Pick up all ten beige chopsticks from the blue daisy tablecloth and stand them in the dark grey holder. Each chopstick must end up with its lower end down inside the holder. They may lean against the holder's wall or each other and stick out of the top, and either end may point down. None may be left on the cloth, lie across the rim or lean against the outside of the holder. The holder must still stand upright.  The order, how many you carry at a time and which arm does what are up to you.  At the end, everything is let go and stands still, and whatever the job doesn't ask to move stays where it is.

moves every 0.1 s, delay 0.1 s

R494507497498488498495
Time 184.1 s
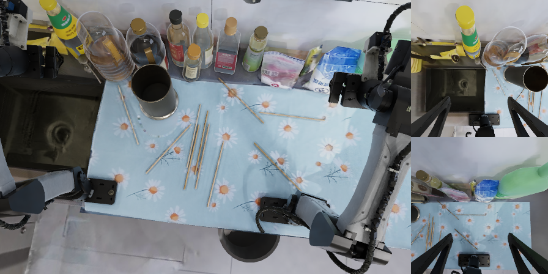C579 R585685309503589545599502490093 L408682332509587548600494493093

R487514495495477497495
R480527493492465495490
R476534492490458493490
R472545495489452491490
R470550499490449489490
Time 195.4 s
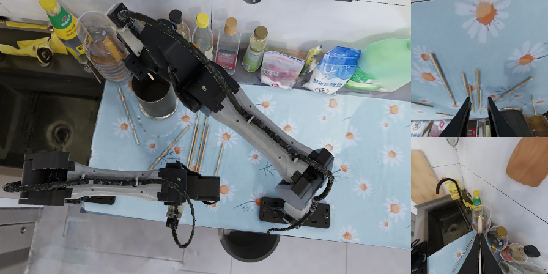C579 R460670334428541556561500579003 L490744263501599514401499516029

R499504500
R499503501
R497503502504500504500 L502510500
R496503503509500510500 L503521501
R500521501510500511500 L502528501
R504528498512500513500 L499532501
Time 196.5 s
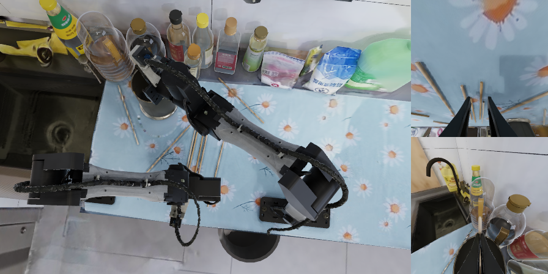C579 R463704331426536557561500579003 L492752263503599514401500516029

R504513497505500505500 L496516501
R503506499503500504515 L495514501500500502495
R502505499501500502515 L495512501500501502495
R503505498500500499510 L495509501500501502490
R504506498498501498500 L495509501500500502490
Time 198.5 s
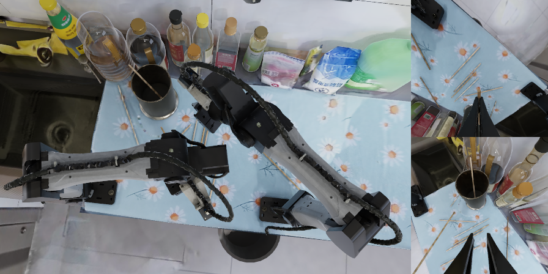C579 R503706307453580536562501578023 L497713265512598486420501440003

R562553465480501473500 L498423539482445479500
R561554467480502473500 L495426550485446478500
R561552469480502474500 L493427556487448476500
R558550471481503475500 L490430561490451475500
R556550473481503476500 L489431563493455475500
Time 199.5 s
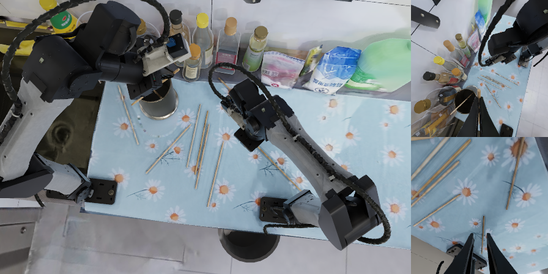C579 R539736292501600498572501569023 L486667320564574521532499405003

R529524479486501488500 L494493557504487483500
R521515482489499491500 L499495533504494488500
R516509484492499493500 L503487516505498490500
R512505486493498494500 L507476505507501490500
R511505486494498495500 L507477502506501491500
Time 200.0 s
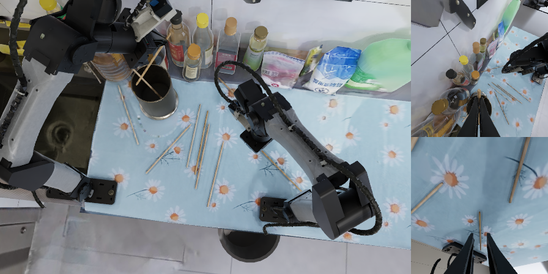C579 R545742290508599490574501567023 L482670337567568531547495412003

R511505486494498495500 L505480500505501492500
R511505486494498495500 L504481499504501493500
R510503487494498495500 L503483499504501494500
R507502490495498496500 L501486498503500496500
R504501494497499498500 L500489499503500497500
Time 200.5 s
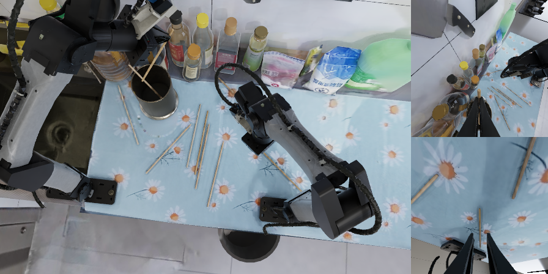C579 R547743288512598487574500568023 L483667337571563532545495411003

R502501497 L499494499
L499497500
hold
L499503501
L499503501
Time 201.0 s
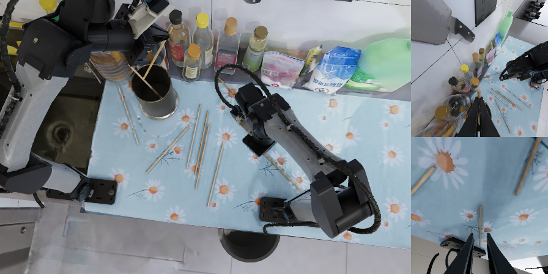C579 R548743286513598485573501568023 L483664337572560534545496411003

L499503501
L499503501
L499503501
L500502501
L500502501
L500502501
R500511500 L502503504505501495500
R500522500 L504504508511502490500
R500528501 L499519504513502486500
R497527505 L495524501516503483500
R495520509504500502500 L490533497515503483500
R495514509504500502500 L489536496514503483500
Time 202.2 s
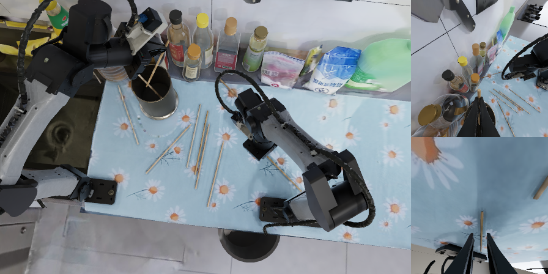C579 R549751284515597481573502568023 L479680336576554536545495411003

R495510508504500502500 L492534497512502486500
R496509507503500502500 L493531496510502489500
R497509505 L496519498507501491500
R497510504 L496513499505501493500
R498507504502500501495 L499503500503501496515
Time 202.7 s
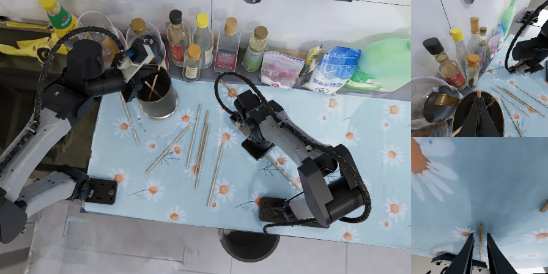C579 R548755285514598483573501568023 L473702332581545538545494411003

R498507504502500501495 L501499499502501497515
R498507504502500501490 L501495496500501499510
R497507503502500501490 L500497494498501500500
R497508503501500501492 L496485489496503501500
R497508502501500501494 L493474485495504502500
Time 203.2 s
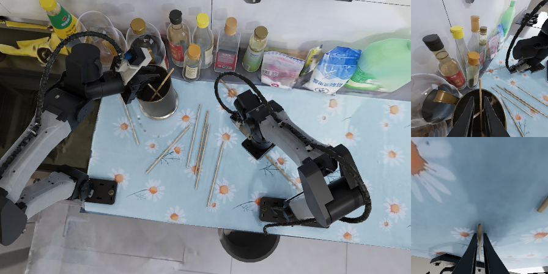C579 R549755286515598484573500568011 L472703331581544538545494411018

R498501502501500501495 L494467477497511503507
R498494501501500501495 L496467469498517505507
R494476503500497503500 L498483458497525509500
R490459505500495504500 L499495452495530512500
R478438519505493509500 L499508449495535515507
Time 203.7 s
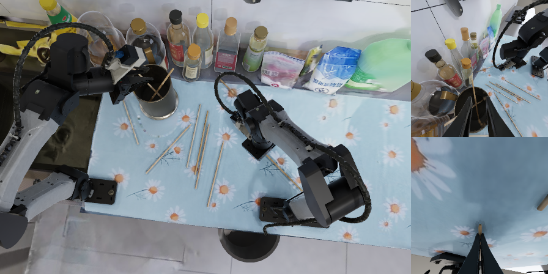C579 R549753286515597483573501569003 L470691325584548527532496405024

R469427529510493513505 L499516447495538518507
R463422532512495516500 L501522445497541520500
R460422530513495517500 L502524444500544521500
R457421528515497519500 L503530447503545523500
R454420528516498521500 L502535453507544525500
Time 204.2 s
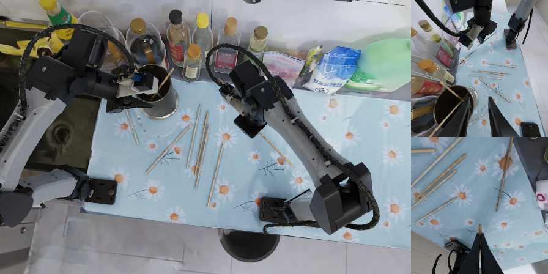C579 R537727301500600500569500573003 L474696310575566490488498401031

R451418528518501522500 L503541457511544526500
R449418529519502524500 L503543461514544525500
R446420529520504524500 L506545465518544524500
R444423531520505525500 L508546468521543524500
R439424531521506525500 L511547471524543522500
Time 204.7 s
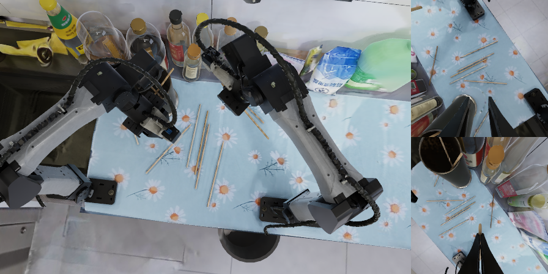C579 R519697313474593525568499573003 L481712292540586469436502423031

R436422534522507526500 L514548474526542520500
R431421534524507527500 L516547477527540517500
R429421536525507527500 L518545478528539515500
R427428534525507527500 L520541480528537512500
R427432533526507527500 L521537482527535509500
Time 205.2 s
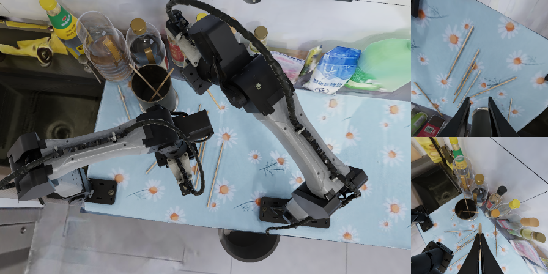C579 R494674323453575547570499571003 L492729276510598485405505470031

R431445528524506526500 L519533484525531507500
R435453525523506526500 L517529485523528506500
R449475517517504520500 L510524486517522506500
R460497510511503514500 L503521487513518506500
R475499507507502510500 L497515494508511506500
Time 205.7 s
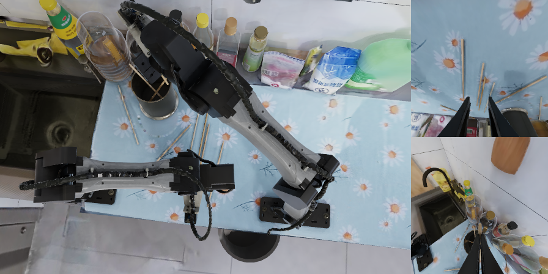C579 R470668330442555560571498570003 L501740265506599508400505508031

R484487506507502510500 L493511498506506506500
R489471506508502512500 L492508501504504506500
R491471505507502511500 L491508500503503507500
R493475504506502510500 L490508500503503507500
R493476503505502509500 L489508499503503507500
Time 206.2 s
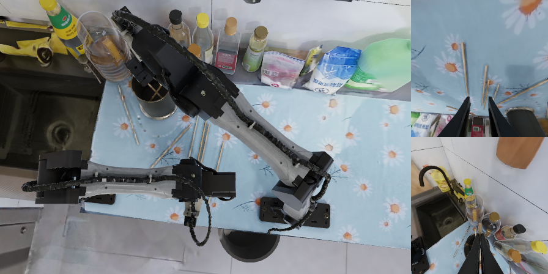C579 R466672331442554562572497569003 L502741264507599512401505513031

R494478502505501509500 L490506499502502507500
R495482501504500507500 L491504500501501505500
R497485501503500505500 L493502500501500504500
R500490499502500503500 L496500500
R501494499 L498499500
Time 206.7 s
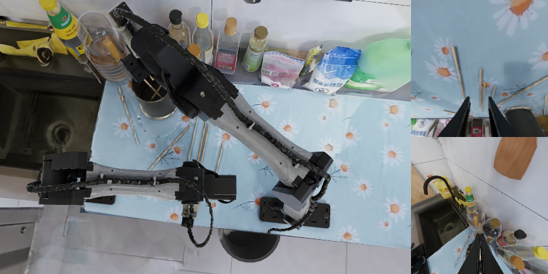C579 R464668332440547564573500568003 L500743264502599514401499515031

R501495498
R502497498
R503497498
R502498498
R502498498
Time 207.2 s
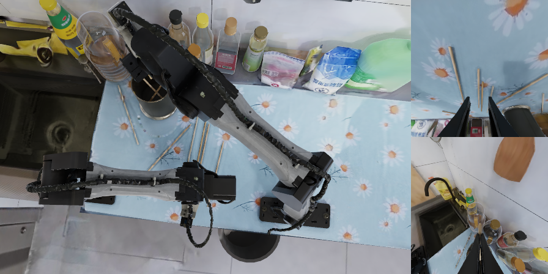C579 R464667332439546565573500568003 L499743264500599514401498516031

hold
R501502500 L502499500
R500503500 L502499500
R500503500 L502499500
R500503500 L502499500
R500503500 L502499500
R500503500 L502499500
R500503500
R500503500
R500503500
R500503500
R497506502502500502500 L501511500
R495509504505500506500 L501522500
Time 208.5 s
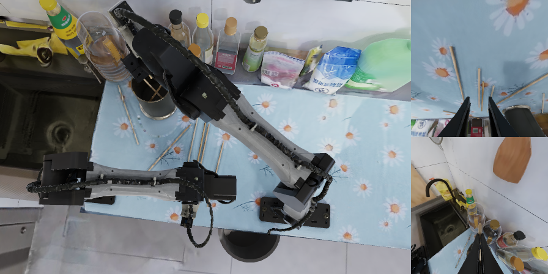C579 R464667332439546565573500568003 L499743264501599514401498516031

R494526504505500507500 L501530500
R494534504506500508500 L498534500
R496543503506500508500 L499526501
R496547502505500507500 L500518501
R496542502505500506500 L501513500
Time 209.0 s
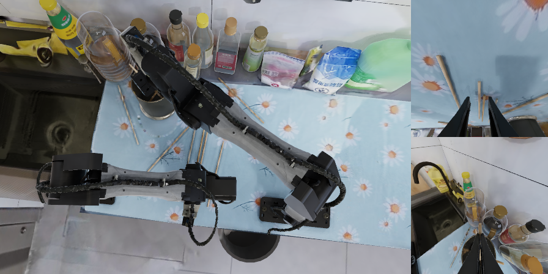C579 R466690331440549564573500568003 L499752264500599514401498516031

R496534502504500506500 L499512500
R496519502504500505500 L497514501
R497513502503500504500 L495515501
R496504503502500503515 L495512500500500501495
R497502502501500502515 L495509501500500501495
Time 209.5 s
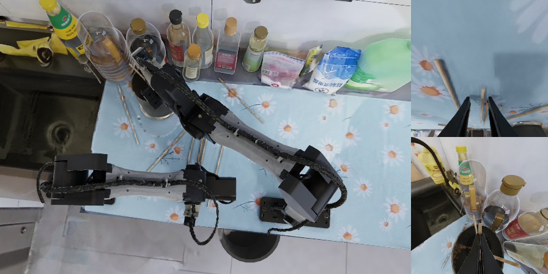C579 R467708330441550563573500568005 L500755264502599514401499516030

R498501501500500501510 L496507501500500501490
R500502499499500499500 L496507501500500500490
R503489496 L496507501500500501490
R505476492498499498500 L495507500500500501491
R510465488498497498506 L494500500499500501493
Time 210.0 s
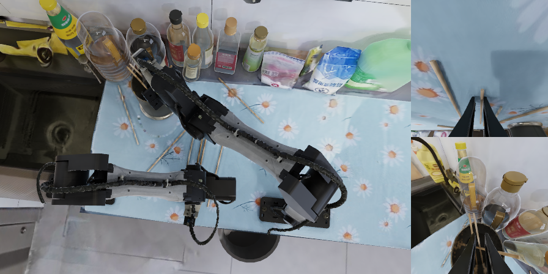C579 R468709329442552563573499569017 L500756264501599515401499516013

R512456486499494500506 L494494500499500500495
R519465482498491500500 L494480500499500500495
R524480480496489498500 L496467500
R529498479494486494508 L486444493495488504500
R533513476492485492508 L477426487491476506500
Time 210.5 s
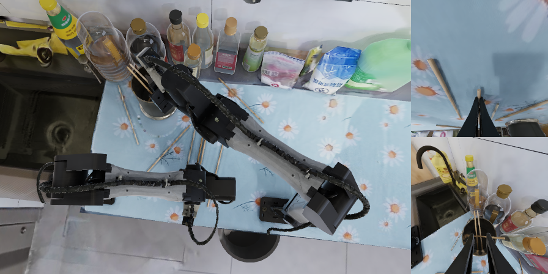C579 R474695323437553557568500573024 L499753264499599515401497515003

R534528471491482489505 L477418483484462503500
R533535467491480488500 L475420481480452501505
R530541466491478487500 L476425486476446497500
R529544465492477487500 L478427492475442494500
R524549464493475485500 L478428502475442490500
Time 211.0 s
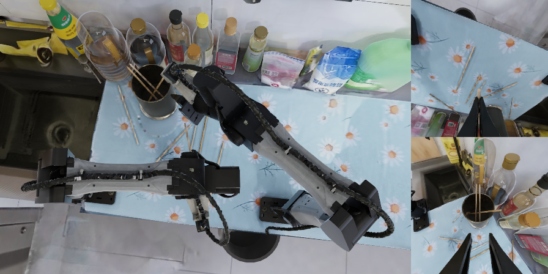C579 R489704314437566541554500584030 L499724261503600497405502469003

R521553463493474484500 L480427508476443486500
R515555462494472483500 L480427520478445482500
R512557461495471482500 L481428528480448479500
R506559460495468480500 L483429540483450477500
R501563460495467477500 L484430547486452476500
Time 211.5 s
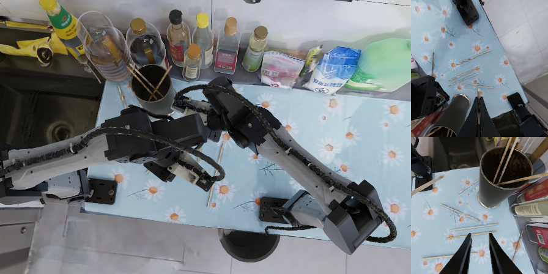C579 R498723303444581519528497596030 L492697274532594486450504414003

R493560456495463475500 L486433554489456476500
R491554456497462473500 L487436558491459477500
R486541461500460472500 L491440563493464477500
R480529467503459473500 L494443567495468478500
R475518472505459474500 L500453571497473479500
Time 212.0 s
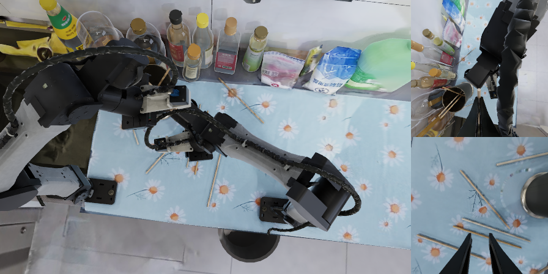C579 R492742288470595495480498598030 L484672302560579507509503400003

R476514474505460473500 L505461574499477480500
R475509479506463474500 L508471569503481480500
R475506483506465476500 L510474566507483479500
R475504487506473482500 L506489548506488484500
R473504490505479487500 L502504536503491488500
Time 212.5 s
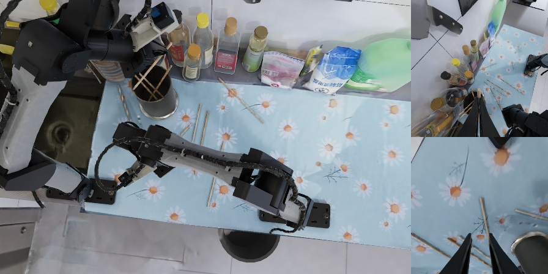C579 R471743281493600499436496577030 L483664330568568528540497408003

R489506494502487490500 L502504522502495492500
R502508497499493491500 L502492511504498492500
R514510498498497490500 L503477505507500491500
R513509498497498491500 L502478503507500492500
R510509498497499492500 L501480501506500493500
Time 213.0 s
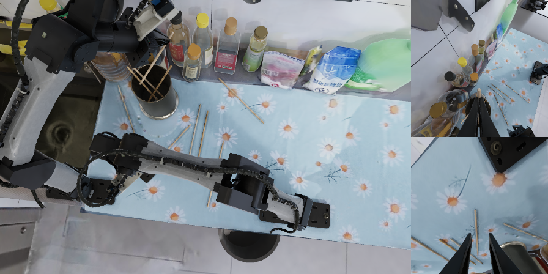C579 R463742279497600504426495567030 L483670337568567530546494411003

R509510499497499493500 L500481501506500493500
R507509498498499494500 L500484500505500495500
R506506498498499496500 L500489500504500496500
R503501499 L501496500
hold
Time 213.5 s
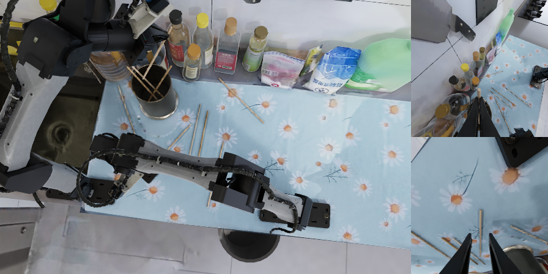C579 R465744279503600502425501566030 L483664337572561534546496411003

L500503501
hold
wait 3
R499510501 L502502504505501495500
R498521502 L504503507511502490500
R499528502 L499518504513502486500
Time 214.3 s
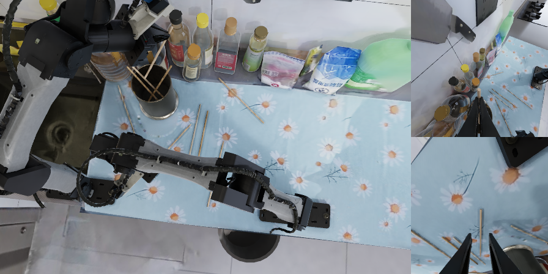C579 R465744279503600502425501566030 L483667337573559534545496411003

R501533502 L495524500516503484500
R501529501 L490534496514503484500
R499522500 L489537496514502484500
R499517500 L491535497511502487500
R500515499 L492533496509501489500
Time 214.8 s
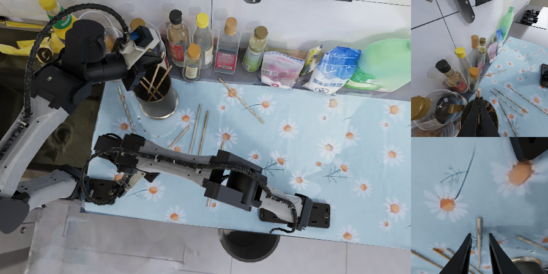C579 R465752280503600502425501566030 L476690333579548537545495411003

R502517499 L495520498507501492500
R503518498 L496515498505501494500
R504516498500500499495 L499503500503501497515
R504513498500500499495 L500500500502501498515
R503511498500500499490 L500497498500501500510
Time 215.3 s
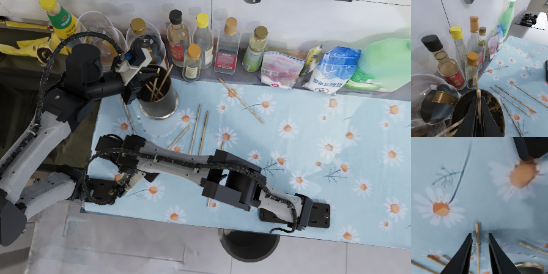C579 R465755280502600502425500566027 L472702331582543538545494411013

R502508499500500499490 L499498495498501501500
R503508498500500499490 L495486492496501502500
R504508498500500498491 L491474489495501502500
R504501499500500499492 L487462489496501503507
R505494499500501498494 L484458489498500503507
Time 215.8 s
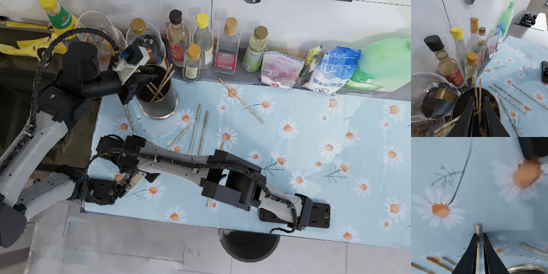C579 R465755280502600502425500566010 L471698330581544537545492411019

R504481500500500499495 L479467487497499505500
R504467499500500499495 L476476486495498507500
R506441496495510500500 L473482486494497508500
R507418493490519502500 L472484486493496509500
R504401500487530511500 L470487486493494510500
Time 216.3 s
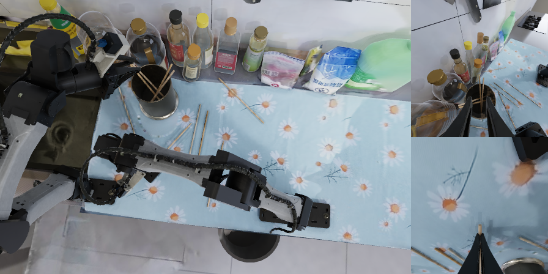C579 R465749279504600499427504568003 L462684329578548542551493414024

R502392508485537518505 L469489486493492510500
R502389519486542525500 L467494488493489511500
R499390526487544530500 L465498489493486512500
R500395532489544533500 L466501491493484512500
R499396537491543535500 L466502492492482512500
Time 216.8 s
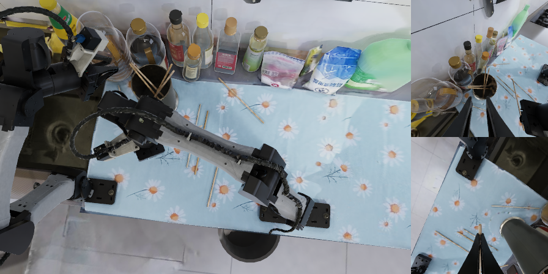C579 R466716287475596490465501593003 L451678326567556548562492422024

R496397545495542538500 L467504493492479511500
R493396552499541540500 L468505493491477511500
R491397559504540540500 L470508493491475510500
R490396564508539541500 L473508493491475509500
R488402566512537539500 L477509493491476508500
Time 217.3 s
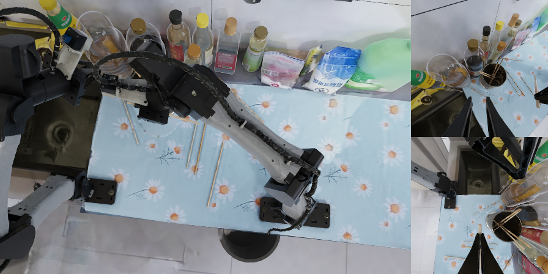C579 R467687306440579509517501599003 L440680325548567557580494440024

R488406568516536537500 L480510493492476507500
R488417564518532535500 L483509494493478506500
R487429561519529533500 L485509494494480506500
R490466548514522524500 L490510495494486505500
R494495535509517515500 L494510495495490505500
